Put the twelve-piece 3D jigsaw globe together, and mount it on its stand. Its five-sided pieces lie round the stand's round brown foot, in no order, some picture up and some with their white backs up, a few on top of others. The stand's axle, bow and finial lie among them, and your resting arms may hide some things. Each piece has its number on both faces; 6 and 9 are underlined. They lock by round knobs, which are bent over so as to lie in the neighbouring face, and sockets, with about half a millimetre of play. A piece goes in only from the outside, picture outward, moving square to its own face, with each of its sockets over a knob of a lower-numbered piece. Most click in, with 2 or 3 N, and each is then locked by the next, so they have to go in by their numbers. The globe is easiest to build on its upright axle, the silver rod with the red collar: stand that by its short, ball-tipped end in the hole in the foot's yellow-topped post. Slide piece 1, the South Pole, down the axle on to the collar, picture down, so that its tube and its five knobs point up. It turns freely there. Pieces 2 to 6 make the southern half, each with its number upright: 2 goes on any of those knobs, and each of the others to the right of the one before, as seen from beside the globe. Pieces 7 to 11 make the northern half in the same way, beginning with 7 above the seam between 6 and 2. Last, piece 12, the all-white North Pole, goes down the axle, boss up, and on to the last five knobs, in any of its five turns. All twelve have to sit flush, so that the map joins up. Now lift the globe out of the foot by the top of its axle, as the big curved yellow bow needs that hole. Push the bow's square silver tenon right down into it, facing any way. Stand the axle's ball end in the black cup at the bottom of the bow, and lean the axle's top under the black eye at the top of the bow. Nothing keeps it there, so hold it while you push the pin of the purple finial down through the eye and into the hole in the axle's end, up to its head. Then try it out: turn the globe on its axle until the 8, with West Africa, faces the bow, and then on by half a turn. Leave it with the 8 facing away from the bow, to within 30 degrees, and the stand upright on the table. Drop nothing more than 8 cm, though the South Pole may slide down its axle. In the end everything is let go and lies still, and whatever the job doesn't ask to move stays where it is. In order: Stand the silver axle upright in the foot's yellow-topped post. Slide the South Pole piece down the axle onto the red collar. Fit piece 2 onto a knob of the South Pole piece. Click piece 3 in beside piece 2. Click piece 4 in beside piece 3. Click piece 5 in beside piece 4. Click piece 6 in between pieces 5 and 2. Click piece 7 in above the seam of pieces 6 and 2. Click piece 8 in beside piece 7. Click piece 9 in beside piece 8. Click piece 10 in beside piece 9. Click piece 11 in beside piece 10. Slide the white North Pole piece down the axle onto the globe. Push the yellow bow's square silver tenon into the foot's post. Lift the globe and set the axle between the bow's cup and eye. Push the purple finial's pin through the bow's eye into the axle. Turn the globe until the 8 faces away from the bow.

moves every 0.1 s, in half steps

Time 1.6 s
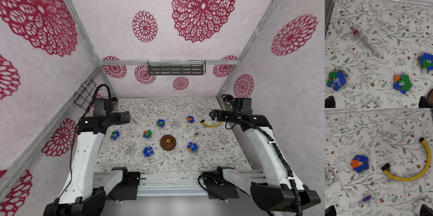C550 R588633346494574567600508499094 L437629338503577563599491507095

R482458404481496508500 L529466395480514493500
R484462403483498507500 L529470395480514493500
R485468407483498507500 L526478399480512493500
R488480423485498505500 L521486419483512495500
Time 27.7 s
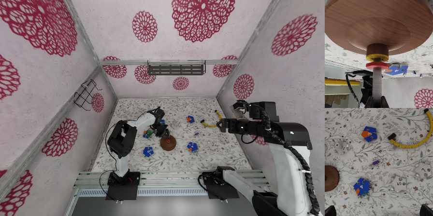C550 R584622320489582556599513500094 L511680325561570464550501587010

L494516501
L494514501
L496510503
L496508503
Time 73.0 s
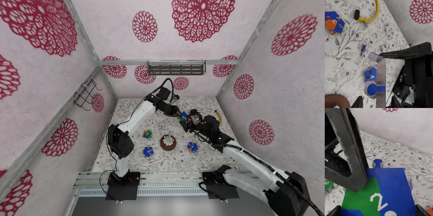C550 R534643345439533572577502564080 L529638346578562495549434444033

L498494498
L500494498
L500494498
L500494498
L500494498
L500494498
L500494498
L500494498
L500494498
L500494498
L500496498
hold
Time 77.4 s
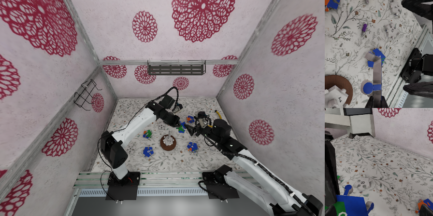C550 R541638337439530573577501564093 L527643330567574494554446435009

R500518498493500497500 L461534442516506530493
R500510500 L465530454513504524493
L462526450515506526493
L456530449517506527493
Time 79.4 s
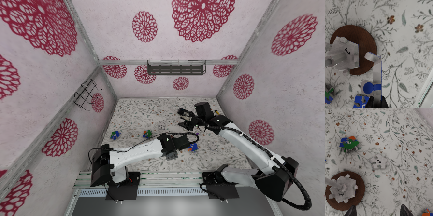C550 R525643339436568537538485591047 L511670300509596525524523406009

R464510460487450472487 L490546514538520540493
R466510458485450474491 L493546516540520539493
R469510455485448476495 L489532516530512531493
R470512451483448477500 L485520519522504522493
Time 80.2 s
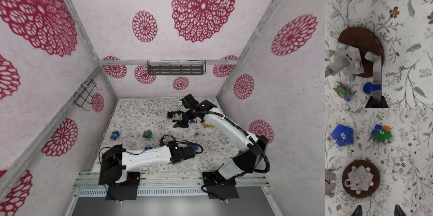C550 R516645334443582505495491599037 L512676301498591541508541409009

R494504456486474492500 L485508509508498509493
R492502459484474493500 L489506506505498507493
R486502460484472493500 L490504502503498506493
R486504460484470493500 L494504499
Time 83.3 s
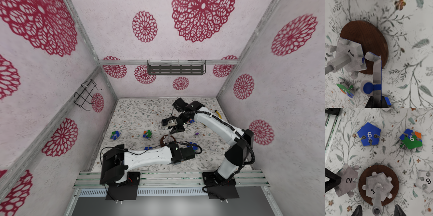C550 R509652325448584484474502596037 L510677302494590544507544410009

R494514501504506499500
R494514501504506499500
R498512502504506499500
R503504504504506499500
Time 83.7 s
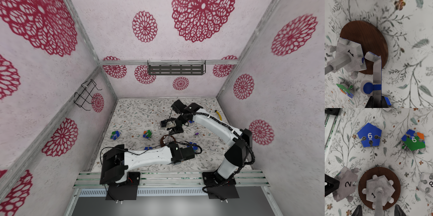C550 R508655325448584484473502596037 L510677302494590543507544410009

R505498505504506499500
R505496505504506497500
R507496503504506497500
R507496505504506497500
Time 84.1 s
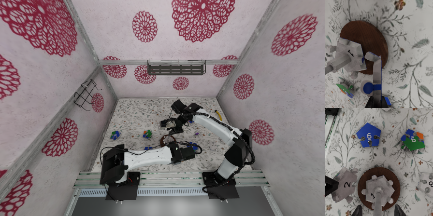C550 R507655325448584484474502597037 L510677302494590543507544410009

R507496503504506499500
R507496503
R504494501
R502490502
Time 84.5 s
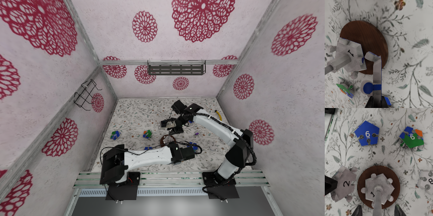C550 R508656325448584486476502597037 L510677302494590543507544410009

R500492502
hold
hold
hold
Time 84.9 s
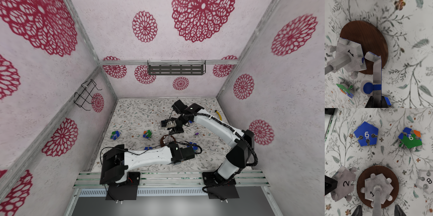C550 R508655325448584487477500597037 L510677302494590543507544410009

R500500500500500500464
R500500500500500500464
R500500500500500500486
R500500500500500500492
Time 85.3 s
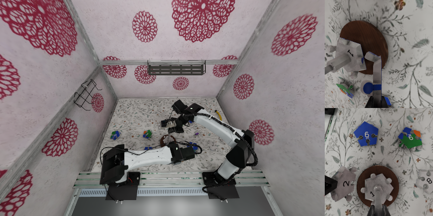C550 R508655325448584487477501597009 L510677302494590543507544410009

R500500500500500500492
R500500500500500500492
R500500500500508500492
R500500500500518500492
R500500500500524500492
R498500502500528500492
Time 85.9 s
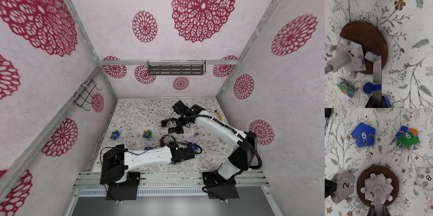C550 R508655325447584491484500599009 L510677302494590543507544410009

R502506502497522496492
R504512499497516494492
R508516499495510493492
R511522496494506491492
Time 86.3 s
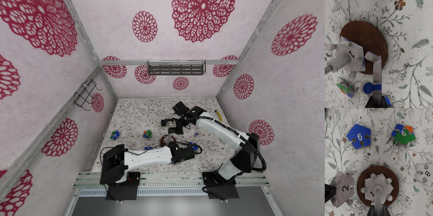C550 R508655325446584495491500600009 L510677302494590543507544410009

R513526493494504489492
R517532493493504485492
R517532493493504485492
R517532493493504485492
R517532493493502487492
R517532493493502487492
R517532493493502487492
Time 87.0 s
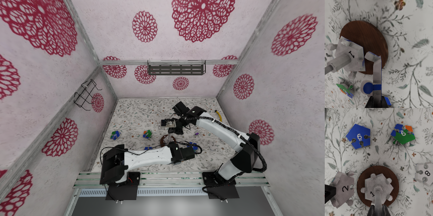C550 R508655325446584495491500600009 L510677302494590543507544410009

R517532493491502485492
R515530493492502487492
R515530491492502487492
R513528493492502487492
R515528493492502487492 L504506509500498498493
R515530493492502487492 L507512517
R513528493492502487492 L510516519499496496493
R513528493492502487492 L510518521
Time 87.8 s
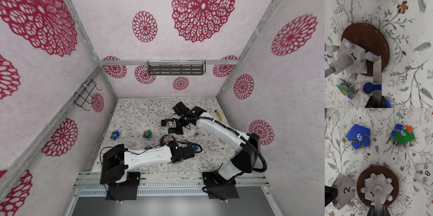C550 R508655325446584495491500600009 L511677303495590544509544411009

R513528493492502487492 L509518517
R513528493492502487492 L506520511500500500493
R513528493492502487492 L506518509
R513528493492502487492 L504514511
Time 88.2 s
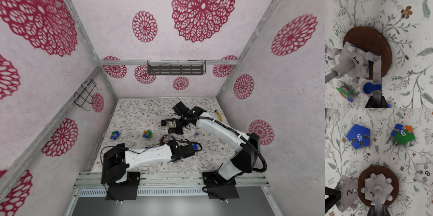C550 R508655325446584495491500600009 L512677304497590544511544411009

R513528493492502487492 L499512516
R513528493492502487492 L497510517
R513528493492502487492 L499508516
R513528493492502487492 L502510510
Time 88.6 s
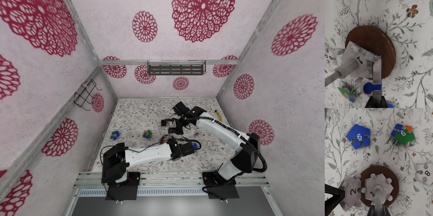C550 R508655325446584495491500600009 L511677306496590544511544411009

R513528493492502487492 L503510507
R513528493492502487492 L503510506
R513528493492502487492 L503510506
R513528493492502487492 L503510506
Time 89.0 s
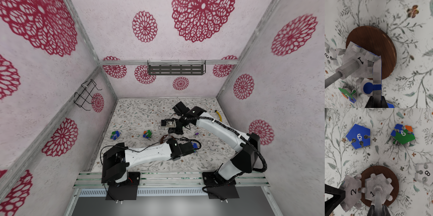C550 R508655325446584495491500600009 L511677306496590544510544411009

R513528493492502487492 L503510506
R513528493492502487492 L503510504
R513528493492502487492 L502508502
R513528493492502487492 L502504500
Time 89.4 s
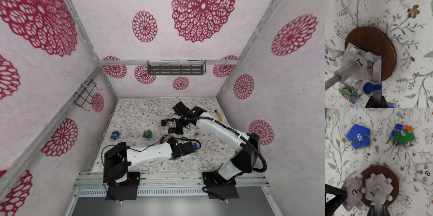C550 R508655325446584495491500600009 L512678307495590544510544411009

R513528493492502487492
R513528493492502487492
R513528493492502487492
R513528493492502487492
R513528493492502487492 L498502498
R513528493492502487492 L497502496
R513528493492502487492 L496502499
R513528493492502487492 L496502501500498500493
R513528493492502487492 L494502503
R513528493492502487492 L494500503
R513528493492502487492 L494500503
R513528493492502487492 L494500503
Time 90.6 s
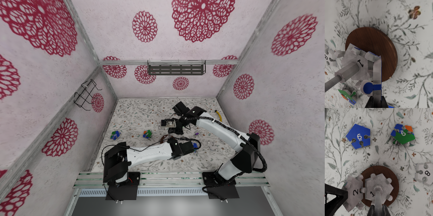C550 R508655325446584495491500600009 L512678307496590544510544411009

R513528493492502487492 L496500503
R513528493492502487492 L496500503
R513528493492502487492 L496500503
R513528493492502487492
R513528493492502487492
R513528493492502487492
R513528493492502487492
R513528493492502487492
R513528493492502487492
R513528493492502487492
R513528493492502487492
R513528493492502487492
R513528493492502487492
R513528493492502487492
R513528493492502487492
R513528493492502487492 L502496498
R513528493492502487492 L505496495502502500493
R513528493492502487492 L505494495
R513528493492502487492 L503494495
R513528493492502489492 L502494500
R513528493492502487492 L500494502
R513528493492502487492 L500494502
R513528492492502487492 L502494500
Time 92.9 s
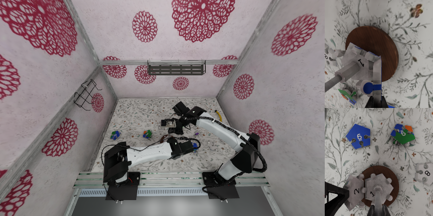C550 R508655325446584495491500600009 L511678308495590543510544411009

R513528493492502487492 L502494500
R513528493492502487492 L502494500
R513528493492502487492 L502494500
R513528493492502487492 L502494500
R513528493492502487492 L502494502
R513528493492502487492 L502494502
R513528493492502487492 L500494502
R513528493492502487492 L500494502
R513528493492502487492 L500496502
R513528493492502487492
R513528493492502487492
R513528493492502487492
R513528493492502487492 L501498504
R513528493493502487492 L501498504
R513528493492502487492 L501496504
R513528493492502487492 L501496504
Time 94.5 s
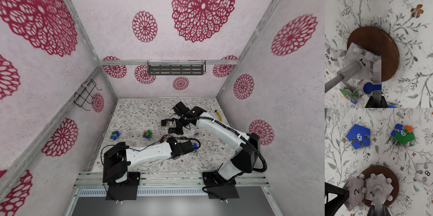C550 R508655325446584495491500600009 L511678308496590544510544411009

R513528493492502487492 L500492508502498502493
R513528493492502489492 L500488512
R513528493492502487492 L499486516506498501493
R513528493492502487492 L497486519506498501493
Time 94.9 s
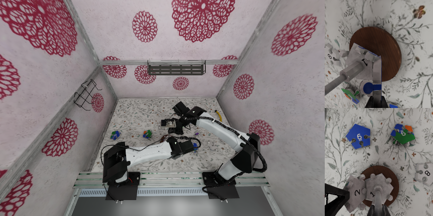C550 R508655325446584495491500600009 L511677309496589545510545411009

R513528493492502487492 L496486521509498502493
R513528493492502487492 L497482525511496502493
R513528493492502487492 L497482525510496500493
R513528493492502489492 L498484521508496500493
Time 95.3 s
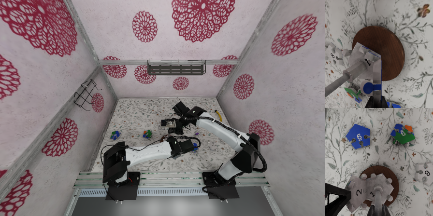C550 R508655325446584495492500600009 L511676310495589546509546412009

R513528493492502487492 L499488516506496501493
R513528493492502487492 L499488516506496501493
R513528493492502489492 L500492512504498499493
R513528493492502489492 L501498508
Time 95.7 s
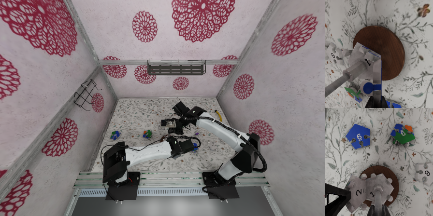C550 R508655325446584495492500600009 L511676310495589546509546412009

R513528493492502489492 L503500504502500500493
R513528493492502489492 L504504499498500498493
R513528493492502489492 L505510495496500499493
R513528493492502489492 L505510493
R513528493492502489492 L505510493
R513528493492502489492 L505510493
R513528493492502489492 L505510493
R513528493492502489492 L505510493
R513528493492502489492 L505510495
R513528493492502489492 L503510495
R513528493492502489492 L503510495
R513528493492502489492 L503510495
R513528493492502489492 L503508495
R513528493492502489492 L502508498
R513528493492502489492 L502508498
R513528493492502489492 L502506498
R513528493492502489492 L501506496
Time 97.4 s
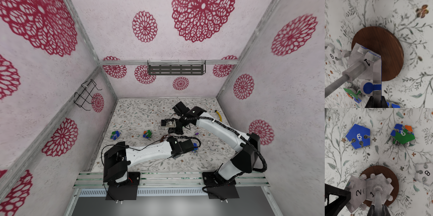C550 R508655325446584495492500600009 L511676310495589545509546411009

R513528493492502489492 L501504496
R513528493492502489492
R513528493492502489492
R513528493492502489492
R513528493492502489492
R509520494494500491492
R504512497497500494492
R500504500498500498492
R496496501500500502492
R496496501500500502522 L498500500498500500540
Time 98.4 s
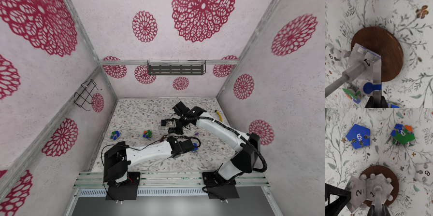C550 R508655325446584495492500600011 L512677309495589544510545411014

R498498500500500500522 L498502500498500500540
R498498500500500500517 L496500501500500502533
R490492502 L494498503503500504506
R488490502501498506500 L494498503
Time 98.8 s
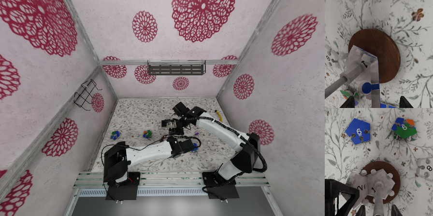C550 R510656325449586495493501600030 L512677309497590543510543410051

R486488503501498508500 L493498503
R484488503501498508500 L494498503
R486488503501498508500 L494498503
R491482506501498508500 L493492503
R500476508501500508500 L494484503
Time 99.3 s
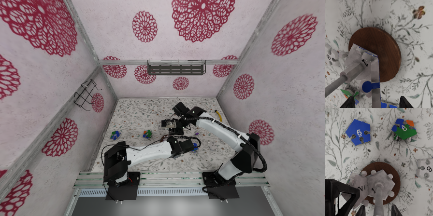C550 R509656325449586495493501600030 L511677309495590544510544411051

R508466509501500506500 L497474496
R516458507 L502464491
R517466503 L506452489
R514478501 L509446482
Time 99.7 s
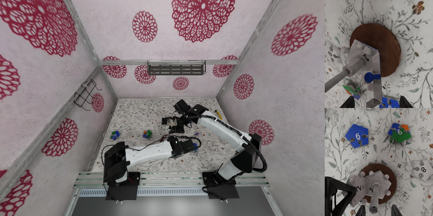C550 R510651326447585496494500600030 L511674308493590543509544411051

R522478498 L505438473
R529464501 L504428465
R534464510502500502500 L501440473
R535472514502502500500 L497456486
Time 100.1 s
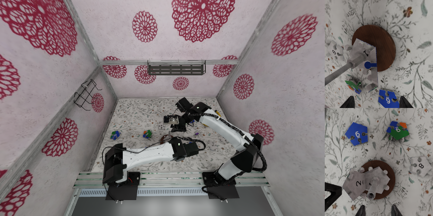C550 R513649328447585497495501600030 L513668304494590544508544411051

R550490525501508496511 L493472495
R564498539501514494511 L496474499501498494500
R572502549502518491506 L500474500503500493500
R579506550504518489511 L502474500502500491500
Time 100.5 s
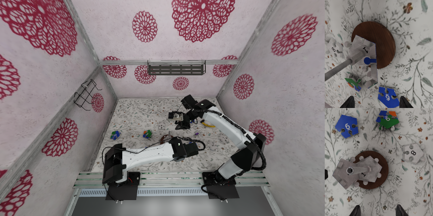C550 R521649334449586501504502600043 L511667303492590543508544410051

R580512548504518487511 L502476502502500491500
R582516546503518485506 L504480501503500493500
R584522547501518484512 L504488501
R584528547501518482511
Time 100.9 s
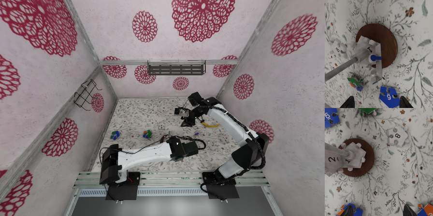C550 R532650342453588508515500599059 L512664303495590544510545411051

R582532548499518482506
R577538553497516482511
R573540555497516484511 L500504500
R568538558497514484506 L500504500
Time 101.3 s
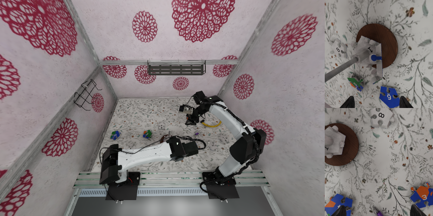C550 R542655349459591510525501597072 L512664303495589544510545411051

R566536561499512486512 L500504498
R565534565502512487511 L500504500
R564534561502512487506
R567538563504512487511
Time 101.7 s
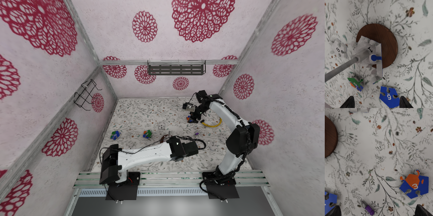C550 R551662359465593511534502594086 L512664303495589544510545411051

R569538562504512487511
R568538560502510487506
R572540558502510487500
R575542555502510487500
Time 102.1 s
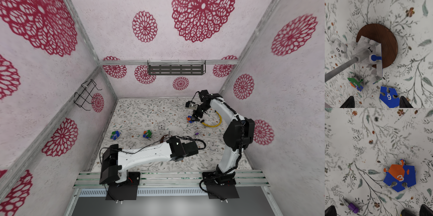C550 R560669368469594512541502591093 L512664303495589544510545411051

R574540549500510488500
R555526534502506489500
R544526530502504491500
R539528523502502491500
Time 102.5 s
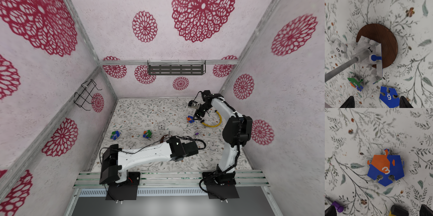C550 R567674373472595514546501589093 L512664303495589544510545411051

R534528520500502492500
R530534517499502492500
R521532512501500494500
R512530510
